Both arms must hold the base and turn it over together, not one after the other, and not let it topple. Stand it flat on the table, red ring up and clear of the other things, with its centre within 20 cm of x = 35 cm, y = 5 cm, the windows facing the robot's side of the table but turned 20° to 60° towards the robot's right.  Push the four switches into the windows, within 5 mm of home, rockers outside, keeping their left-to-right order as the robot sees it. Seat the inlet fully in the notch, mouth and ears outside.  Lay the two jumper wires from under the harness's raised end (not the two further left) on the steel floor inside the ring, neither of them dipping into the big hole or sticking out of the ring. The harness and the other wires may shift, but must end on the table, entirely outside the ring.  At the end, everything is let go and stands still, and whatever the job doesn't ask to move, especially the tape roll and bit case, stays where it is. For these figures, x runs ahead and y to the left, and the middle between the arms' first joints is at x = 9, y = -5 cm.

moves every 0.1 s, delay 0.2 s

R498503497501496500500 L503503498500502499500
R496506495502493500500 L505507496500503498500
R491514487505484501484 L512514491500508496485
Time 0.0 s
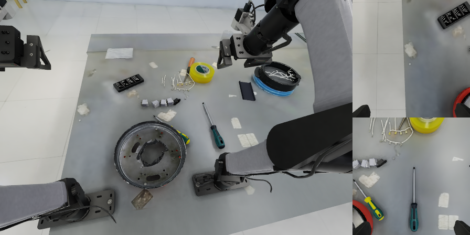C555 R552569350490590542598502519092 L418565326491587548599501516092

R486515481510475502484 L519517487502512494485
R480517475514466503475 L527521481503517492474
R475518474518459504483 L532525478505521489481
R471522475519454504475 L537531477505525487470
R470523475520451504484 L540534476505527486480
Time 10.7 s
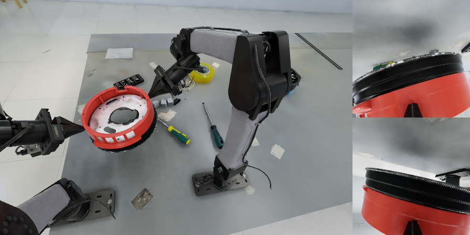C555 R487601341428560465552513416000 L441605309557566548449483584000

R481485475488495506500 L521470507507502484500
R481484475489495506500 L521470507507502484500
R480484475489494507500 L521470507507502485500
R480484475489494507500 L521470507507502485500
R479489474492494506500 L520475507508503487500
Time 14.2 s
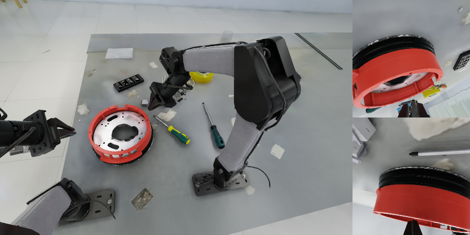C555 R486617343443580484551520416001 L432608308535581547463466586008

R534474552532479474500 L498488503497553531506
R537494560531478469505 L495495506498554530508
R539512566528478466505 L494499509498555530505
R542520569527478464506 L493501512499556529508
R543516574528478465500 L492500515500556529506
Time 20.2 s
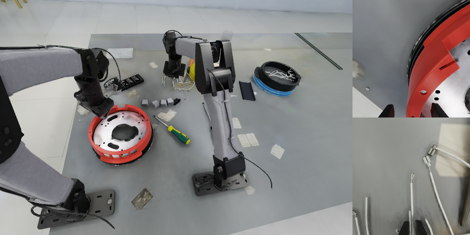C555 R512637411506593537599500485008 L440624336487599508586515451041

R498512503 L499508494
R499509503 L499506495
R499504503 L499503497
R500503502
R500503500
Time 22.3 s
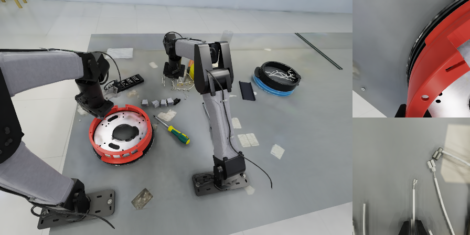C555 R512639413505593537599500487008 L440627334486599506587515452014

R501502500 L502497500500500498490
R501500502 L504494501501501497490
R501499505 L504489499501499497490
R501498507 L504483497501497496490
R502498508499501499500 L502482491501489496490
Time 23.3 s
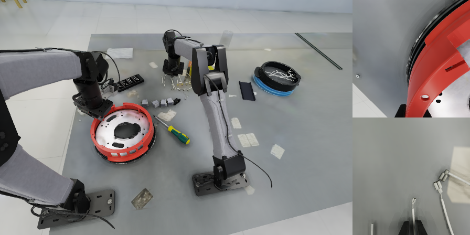C555 R510639419504592540599502487008 L440625331486599504594514469014

R502492513503500497500 L500493467501465496490
R502490514504500497500 L502493469501465497490
R499482511505500497500 L504493475502469497490
R497475507506501496500 L505493479502474497490
R495465502506501496500 L505495485503481497490
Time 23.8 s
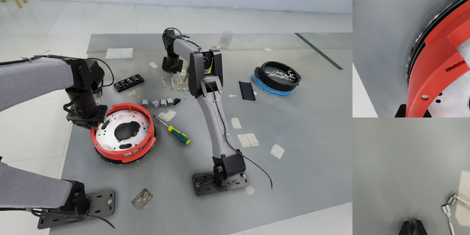C555 R509639425503590543599503487008 L439624319486599499599514509014

R494456500508502496500 L506496489503486496490
R490446493508501496500 L507499492503491496490
R487436486508501496500 L507501495503494496490
R485424479509500497500 L506501496503497497490
R486412474510500499500 L504500499503499498490
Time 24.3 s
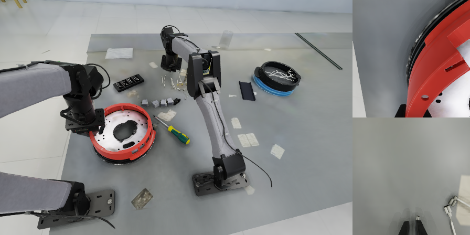C555 R507637425505589545599501488008 L439625314486599495594515531014

R484412458509496500500 L501499499502501499490
R481421445507492500500 L499500497501501501490
R481434442505490500500 L499500497
R478441451507489502500 L499500498
R483450467507491503500 L498499498
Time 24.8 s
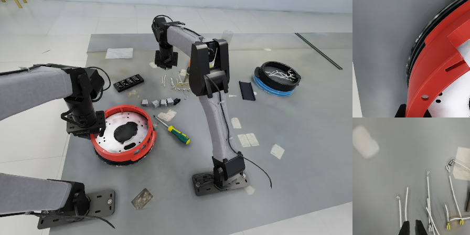C555 R501622412504590544600498495008 L439626312487599494593515534014

R488456476507493503500 L498499498
R493461488507496503500 L498499498
R495465493507497503500 L498499497
R495466496507498504500 L498499497
R496466496507498504500 L498499498
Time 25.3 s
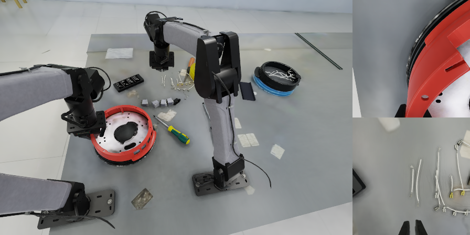C555 R496615398500590543600497505008 L439627312487599494593515534014

R496466496507498504500
R496465497508498504500
R496466498508499504500
R496472499507499503500
R498483500504500502500
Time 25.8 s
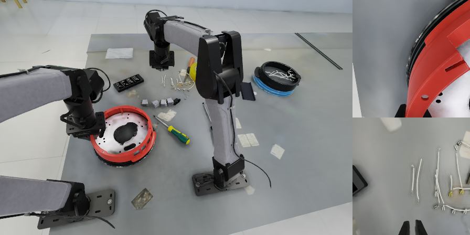C555 R495612397499590544600498507008 L439627312487599494593515534014

R500496501
R502503501
R502504501
R502503501
R502503501
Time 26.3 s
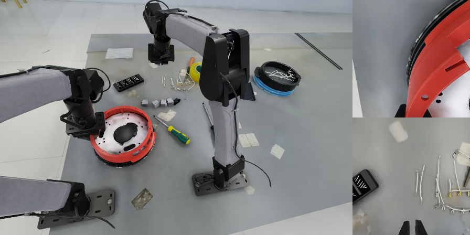C555 R494605397495587549600501508008 L439627311486599494593515533014

R502503501
R502503501
R502503501
R501503501
R501503501
R501503500
R501503500
R501503500
R501503500
R501503500
R501503500
R502504501499501499514 L500499501500500500527
R503505502499501499514 L500499501500500500527
R506508505498502499507 L500499501500500499522
R508508507498503499500 L502500500
R512510510498504500500 L502493500
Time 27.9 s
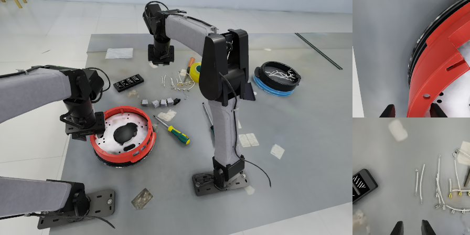C555 R494607397496588548600501508021 L439626312485599495593516533040

R515511512498505500500 L503486500
R517513515497506501500 L501475501
R518516517497507501500 L499468498
R520520519496508502500 L485467500497507499500
R521522518495508502500 L471469501495514499500
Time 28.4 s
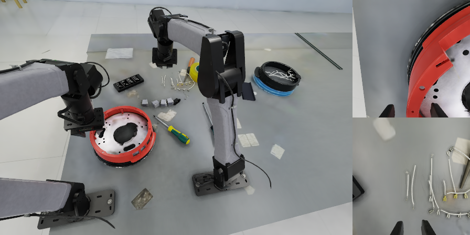C555 R499613401500589545600499503021 L439621314486599498593514533040

R519522517495508503500 L452468505494523500509
R516522515495507503500 L442467511494531500509
R511521510495506503487 L440472523495537499508
R507521507495505504487 L443480532495541497500
R504520503496503504494 L456494547498539492500
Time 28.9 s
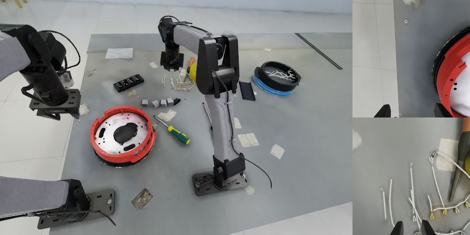C555 R509623409506591541600497492018 L422605320484599504597515518049

R502519502497503504500 L469503558502536487500
R500515502498503504500 L483510557504531484500
R499517502498502504500 L491513552505526483500
R499516501498502504500 L498511538505519485500
R499514501498502504500 L502510528504514487500
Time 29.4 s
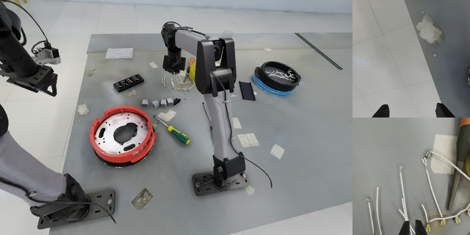C555 R512629410508592538599497488008 L403600340491599511597511480051

R499511500498501504500 L506510515501509489500
R498510499498501504500 L507509508500505491500
R497509499498501504500 L507510503499503492500
R497508499499501504500 L506511502498501492500
R497508499499501504500 L506511502498501493500
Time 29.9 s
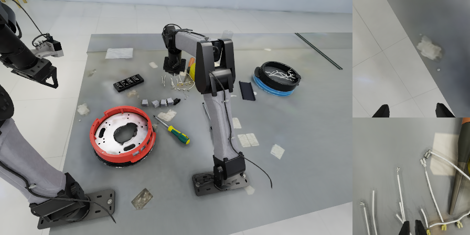C555 R512631411508593537599497487008 L401600349499599517594507467051

R497508499498501504500 L505511502498500493500
R497506499498500503500 L504510502499500494500
R498503499 L503506502499500496500
L502502501
hold
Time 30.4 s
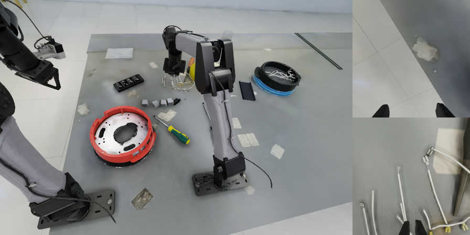C555 R512633411506593536599499487008 L402603349504599515594502466051

hold
hold
hold
R499500505501498500509
R498502509501495500509
R496504514501492500505
